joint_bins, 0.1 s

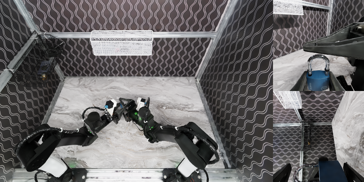R joints 44 92 37 51 -3 91, 329 18 208, 69 73 -5, -6 -1 -100, 92. L joints -39 90 28 62 5 0, 326 21 196, 72 -70 -1, -70 -72 1, 37. Camera -121 -66 892, 63 0 -78, 0 -100 0

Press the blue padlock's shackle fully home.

128 128 128 128 128 128 254 128 128 128 128 128 128 0
